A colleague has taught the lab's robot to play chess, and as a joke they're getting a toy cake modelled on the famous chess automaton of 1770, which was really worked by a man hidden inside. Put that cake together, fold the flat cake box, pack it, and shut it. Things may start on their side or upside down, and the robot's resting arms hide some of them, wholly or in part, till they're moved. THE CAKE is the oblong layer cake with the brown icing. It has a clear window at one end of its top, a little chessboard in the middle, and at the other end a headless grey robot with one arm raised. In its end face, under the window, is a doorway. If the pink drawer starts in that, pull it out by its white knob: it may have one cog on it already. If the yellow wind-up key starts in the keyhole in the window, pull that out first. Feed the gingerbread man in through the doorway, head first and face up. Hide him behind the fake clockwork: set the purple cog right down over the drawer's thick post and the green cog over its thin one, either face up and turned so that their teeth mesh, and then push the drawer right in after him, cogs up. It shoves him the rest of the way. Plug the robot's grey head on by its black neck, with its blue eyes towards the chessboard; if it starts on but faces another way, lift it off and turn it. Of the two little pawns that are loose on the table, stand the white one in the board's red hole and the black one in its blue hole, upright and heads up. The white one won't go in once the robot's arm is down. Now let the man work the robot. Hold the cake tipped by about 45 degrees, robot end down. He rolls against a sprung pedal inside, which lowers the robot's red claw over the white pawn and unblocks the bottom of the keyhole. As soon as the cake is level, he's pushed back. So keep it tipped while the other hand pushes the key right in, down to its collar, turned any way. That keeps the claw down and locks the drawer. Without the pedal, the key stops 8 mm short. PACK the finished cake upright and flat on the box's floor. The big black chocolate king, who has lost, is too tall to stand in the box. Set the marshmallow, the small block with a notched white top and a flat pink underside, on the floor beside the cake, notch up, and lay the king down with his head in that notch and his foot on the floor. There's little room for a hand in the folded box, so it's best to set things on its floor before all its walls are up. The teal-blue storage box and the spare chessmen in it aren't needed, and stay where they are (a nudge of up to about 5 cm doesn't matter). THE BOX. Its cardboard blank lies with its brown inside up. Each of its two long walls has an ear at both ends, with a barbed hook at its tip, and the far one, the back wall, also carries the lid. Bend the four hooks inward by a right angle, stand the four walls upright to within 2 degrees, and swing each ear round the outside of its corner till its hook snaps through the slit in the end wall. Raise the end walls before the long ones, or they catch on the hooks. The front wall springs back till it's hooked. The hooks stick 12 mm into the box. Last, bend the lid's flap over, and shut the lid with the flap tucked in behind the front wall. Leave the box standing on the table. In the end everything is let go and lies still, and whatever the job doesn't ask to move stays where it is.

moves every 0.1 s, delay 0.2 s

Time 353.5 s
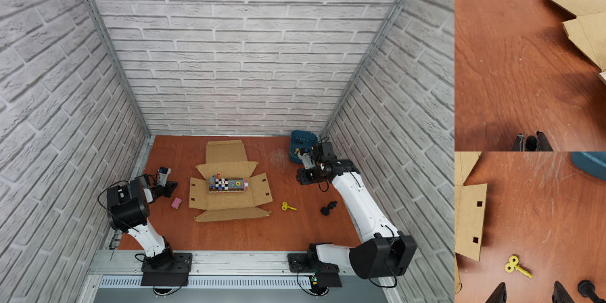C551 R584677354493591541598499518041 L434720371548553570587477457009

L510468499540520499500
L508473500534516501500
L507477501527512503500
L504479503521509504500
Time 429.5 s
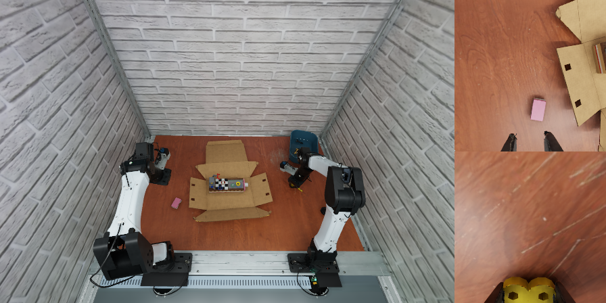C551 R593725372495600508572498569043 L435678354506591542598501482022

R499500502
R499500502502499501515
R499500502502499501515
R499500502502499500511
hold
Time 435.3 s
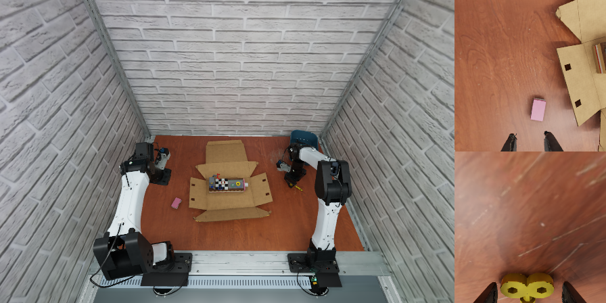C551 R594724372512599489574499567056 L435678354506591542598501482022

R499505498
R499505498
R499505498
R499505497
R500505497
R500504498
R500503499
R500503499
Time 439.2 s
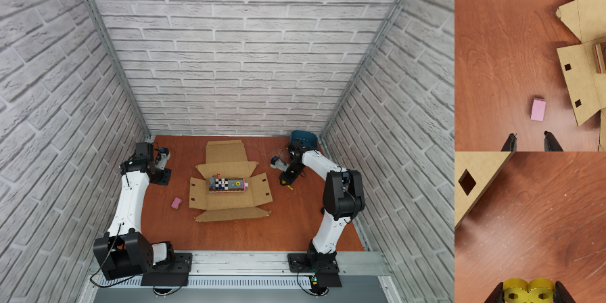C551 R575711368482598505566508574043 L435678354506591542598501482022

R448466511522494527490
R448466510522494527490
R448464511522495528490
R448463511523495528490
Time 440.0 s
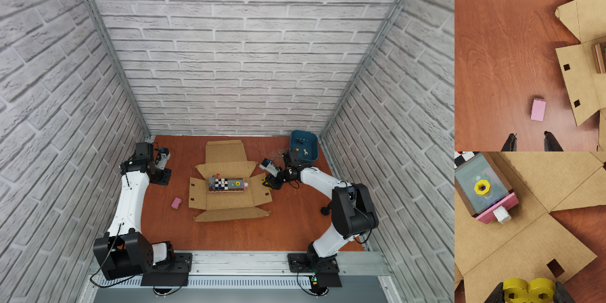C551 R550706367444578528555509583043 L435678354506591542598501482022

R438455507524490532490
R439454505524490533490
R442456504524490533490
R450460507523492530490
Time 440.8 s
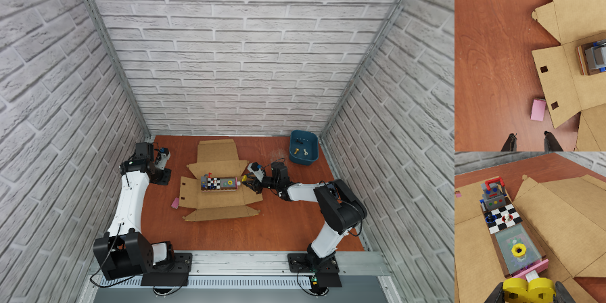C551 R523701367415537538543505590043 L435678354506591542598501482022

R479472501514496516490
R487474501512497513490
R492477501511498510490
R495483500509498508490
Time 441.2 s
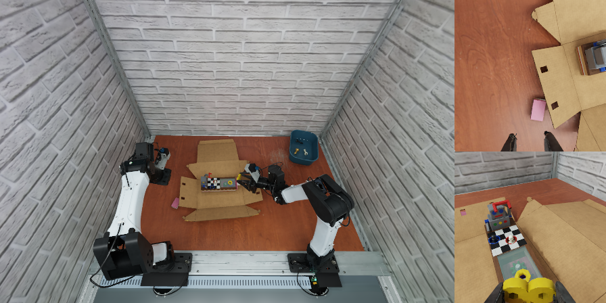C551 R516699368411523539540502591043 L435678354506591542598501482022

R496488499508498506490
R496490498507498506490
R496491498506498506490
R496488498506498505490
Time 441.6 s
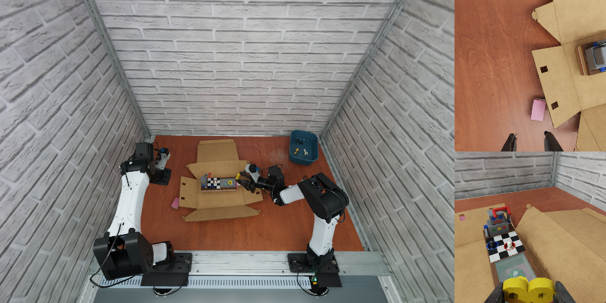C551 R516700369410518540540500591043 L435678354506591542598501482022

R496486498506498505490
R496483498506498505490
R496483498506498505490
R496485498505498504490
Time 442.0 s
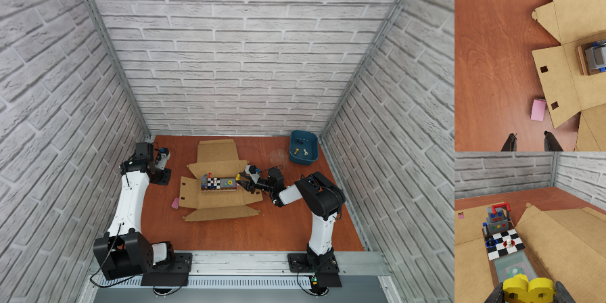C551 R516701369410517540540499591043 L435678354506591542598501482022

R496486497504498504490
R496486497504498504490
R497486498504498504490
R497486498504498504490
R497486498504498504490
R497486498504498504490
R497486498504498504490
R497487498504498503490
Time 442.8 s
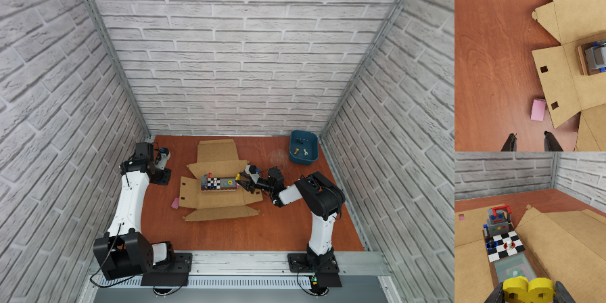C551 R515700369410516540540499592043 L435678354506591542598501482022

R498490499503499502490
R499493499
R499494500
R499494500
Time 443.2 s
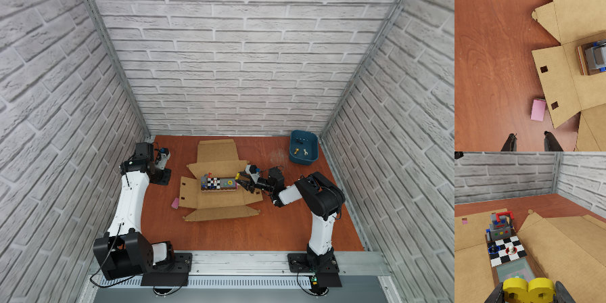C551 R515698368409513539539498592043 L435678354506591542598501482022

R499495500
R499495500
R499495500
R500495500
R500495500
R500495500
R500495500
R500495500
R500495500
R503497497501499501490
R506499494500498501490
R507501492499497500490
R508502494
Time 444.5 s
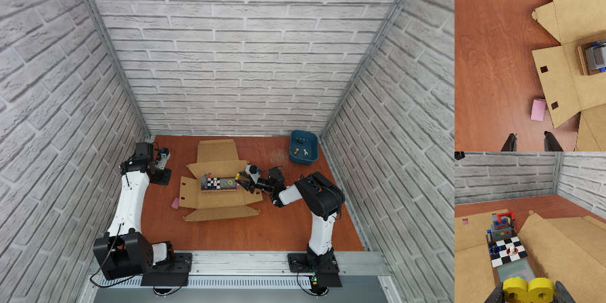C551 R515698368408513538538498592043 L435678354506591542598501482022

R506503497
R506506500
R504508503
R503512503
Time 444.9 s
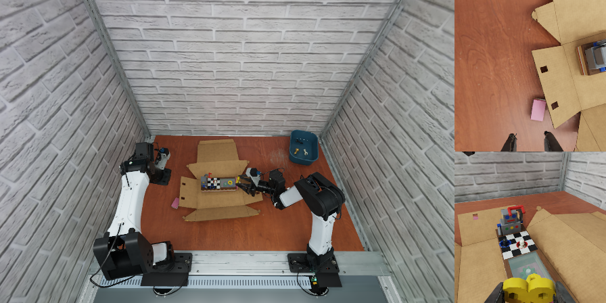C551 R515700364407514535535500594043 L435678354506591542598501482022

R504512503
R502508503
R499505503
R498505504
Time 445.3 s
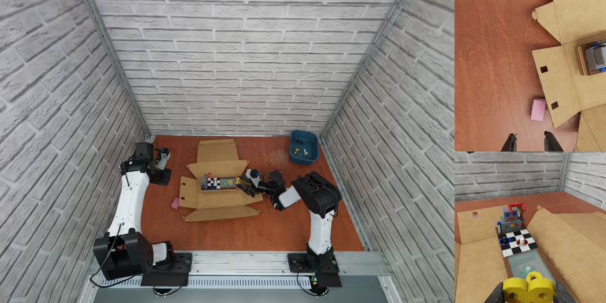C551 R515702364407513535535499594043 L435678354506591542598501482022

R497505504
R495504505
R493503505
R494503505
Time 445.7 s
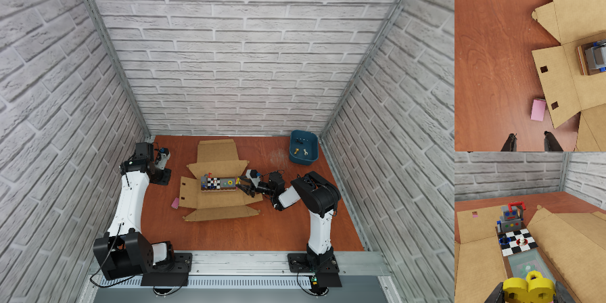C551 R515703364407513535535499594043 L435678354506591542598501482022

R497503506
R497502506
R497502506
R497502505
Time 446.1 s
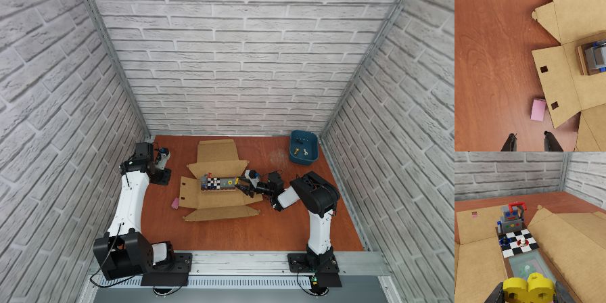C551 R514703364407513535535499594043 L435678354506591542598501482022

R497502505
R497502505
R497502505
R497502505
R498501504
R498500502
hold
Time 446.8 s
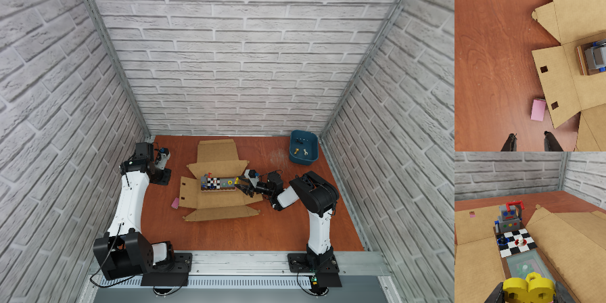C551 R514703365408513536536499593043 L435678354506591542598501482022

hold
R502497501500499501490
R504493502500498502490
R504487503501498502490
R503482504501498502490
R501478504
R499474505
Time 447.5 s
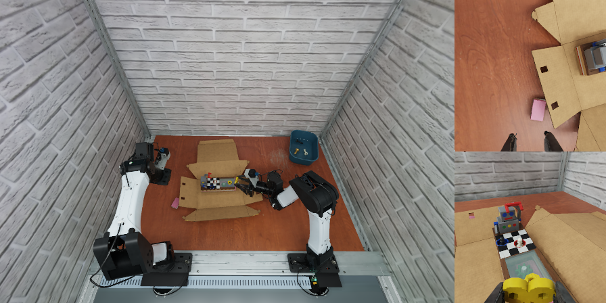C551 R514703365407513536536499593043 L435678354506591542598501482022

R493474506502499502490
R487477507502499502490
R484485506
R487492505
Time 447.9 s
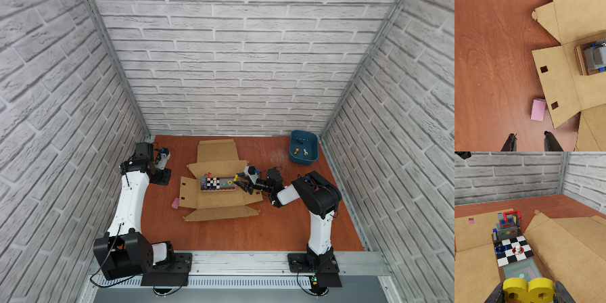C551 R512699367407512535535499594043 L435678354506591542598501482022

R492497506
R495501506
R495504506498502499490
R495506506498502499490
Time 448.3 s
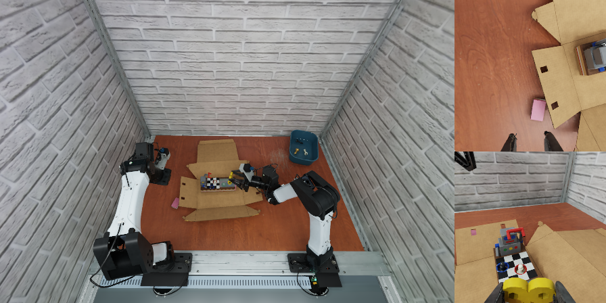C551 R506695368406509533533498594043 L435678354506591542598501482022

R497508505498502499490
R500509504498502499490
R502510504
R503507504
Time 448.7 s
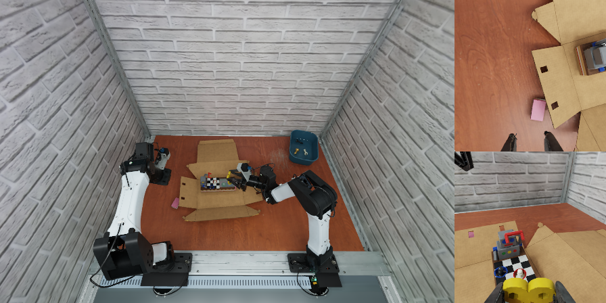C551 R504696369406510533533498594043 L435678354506591542598501482022

R503503504
R502499503
R502498503
R502498503
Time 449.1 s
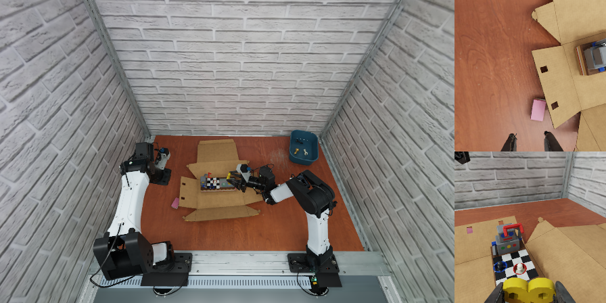C551 R504698369406511533533500594043 L435678354506591542598501482022

R502499503
R502499502
R502499502
R503499502
R503500502
R502500502
R502500502
R503500502
R503500502
R502500502
R502500502
R502500502
R503500502
R502500502
R502500502
R502500502
R502500502
R502500502
R502500502
R502500502
R502500502
R502501502
R503502502
R503503503
R503503502
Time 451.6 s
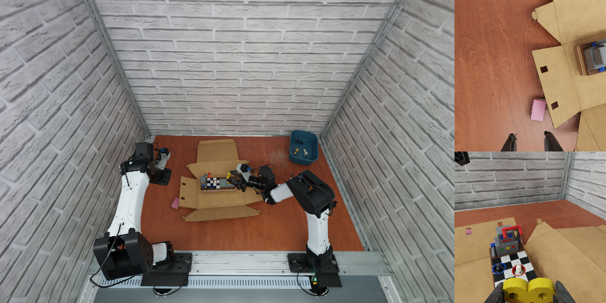C551 R504698369406511534534499594043 L435678354506591542598502482022

R502502502
R502500501
R502500501
R502500501
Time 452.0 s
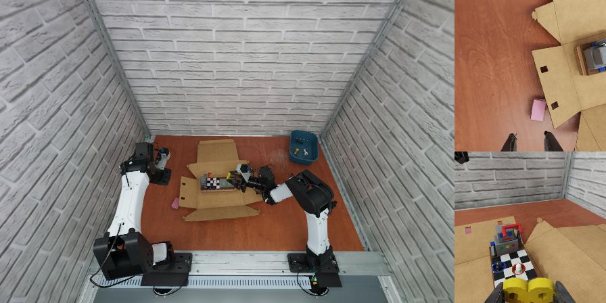C551 R504699369407511534534499594043 L435678354506591542598502482022

R502500501
R502500501
R502500501
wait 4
R501502501
R501504500
R501506500
R501509500
R500510500
R500511499
R500509499
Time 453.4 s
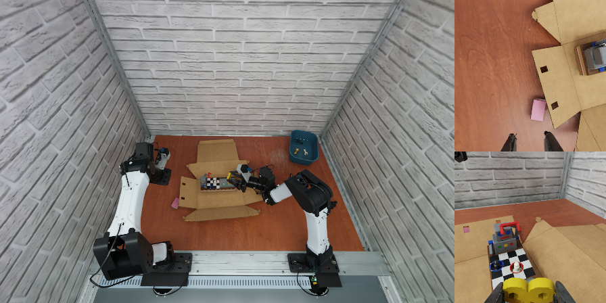C551 R504700370407510534534499594043 L435678354506591542598502482022

R500511499
R500514498
R500515498
R500518498497500498490
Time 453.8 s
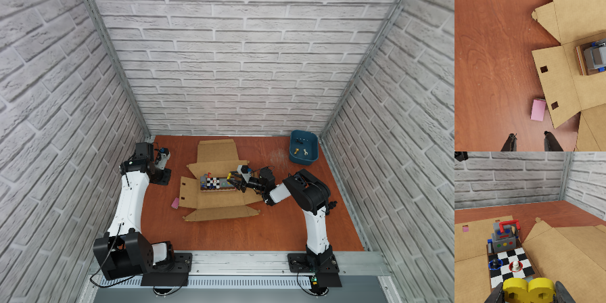C551 R505700370406508534534497594043 L435678354506591542598502482022

R500521498496500497490
R501522498496500497490
R501525498495500496490
R500500500500500500490
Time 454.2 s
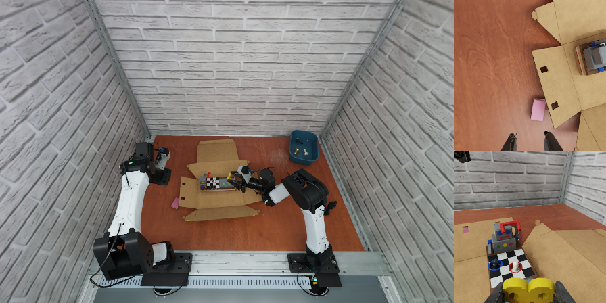C551 R505700370406505534534495594043 L435678354506591542598502482022

hold
hold
hold
R500500501498500500490
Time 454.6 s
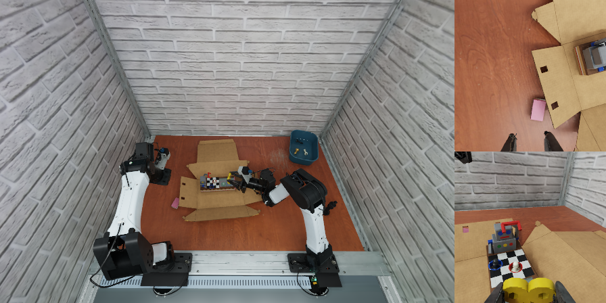C551 R505700370406504534533494594043 L435678354506591542598502482022

R500498502494499499490
R499497502493498499490
R499497501494498499490
R499497500496499499490
R500497500
R500497500
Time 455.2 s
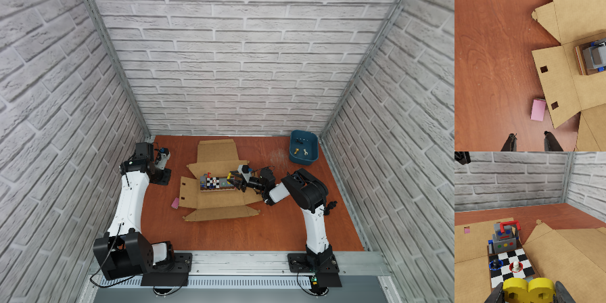C551 R505700371406506533533499595043 L435678354506591542598502482022

R499496499
R499495499
R499495499
R499495499
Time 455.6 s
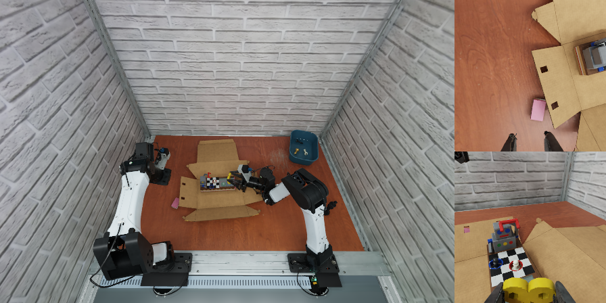C551 R505701371406507533533500594043 L435678354506591542598502482022

R499495499
R499495499
R499495499
R499495499
R500495499
R500495500
R500495500
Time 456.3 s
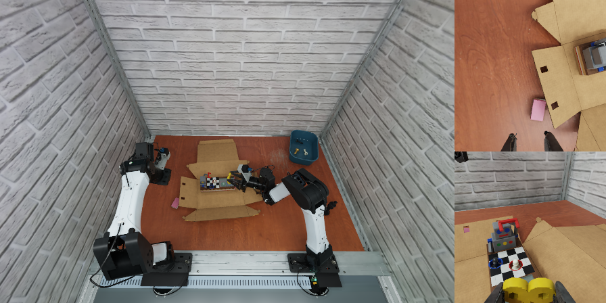C551 R505701371406508533533500594043 L435678354506591542598502482022

R500495499
R500495499
R500495499
R499495499
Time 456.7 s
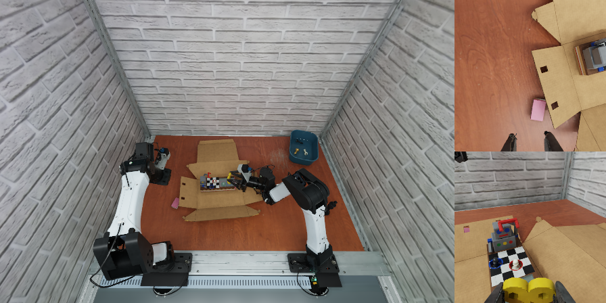C551 R505701371406508533533501594043 L435678354506591542598502482022

R500495499
R500496500
R500496500
R500496499
R499496499
R499496499
R500496499
R500498500
R500500500
R500502499
R500505499
R500508499
R500511499
R500513499
R500517499
R501520499
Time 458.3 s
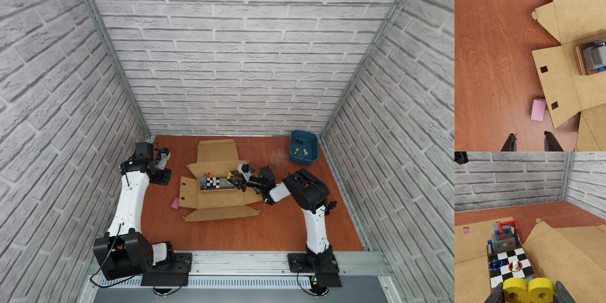C551 R505700371406507533533500594043 L435678354506591542598502482022

R501521500
R501524500
R501527500497500499490
R500529500496500498490
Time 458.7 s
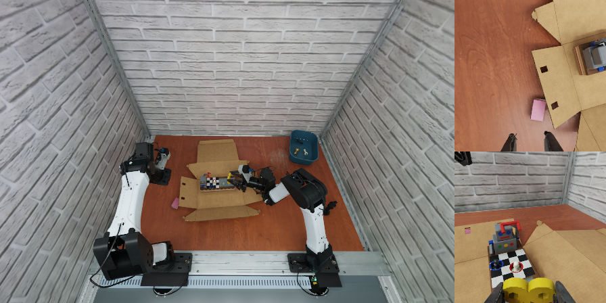C551 R505700371405504532532498595043 L435678354506591542598502482022

R501528500495501497490
R501528499495501496490
R501527500495501496490
R501523499496501497490
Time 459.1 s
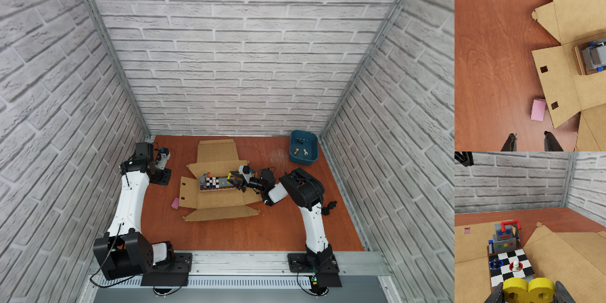C551 R505702371405503532531497595043 L435678354506591542598502482022

R501522499496501497490
R501521499496501497490
R501521499496501497490
R502521499496501497490
R502521499496501497490
R502521499496501497490
R501521499496501497490
R501521499496501497490
R502519499496501497490
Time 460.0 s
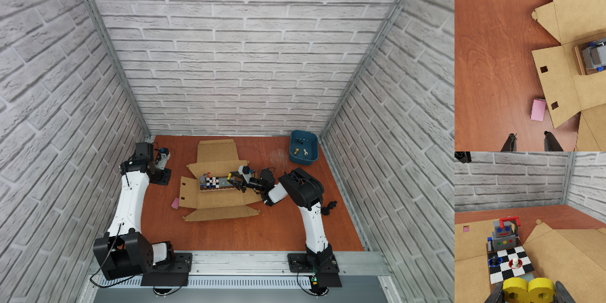C551 R505703371405503532532498595043 L435678354506591542598502482022

R502516499497500498490
R502515499497500498490
R501515499497500498490
R500515498497500498490
R500515498497500498490
R501515498497500498490
R501514498497500498490
R501514498497500498490
R501514498497500498490
R501514498497500498490
R501514498497500498490
R501513498498500498490
R501510498
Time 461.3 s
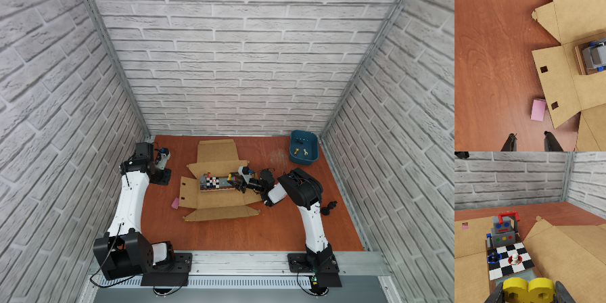C551 R505705371405505532532499595043 L435678354506591542598502482022

R500505499
R500502499
R500502499
R500502499500500500515
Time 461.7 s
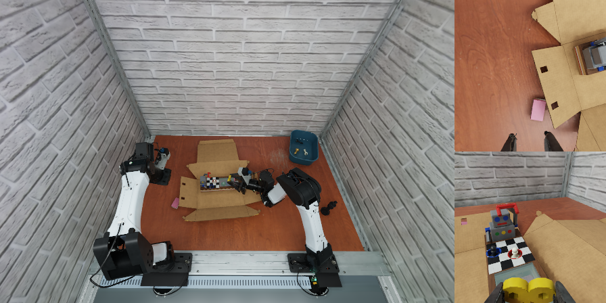C551 R505707371406506532533500595043 L435678354506591542598502482022

R501502499500500500515
R501502499500500500511
hold
R500497499
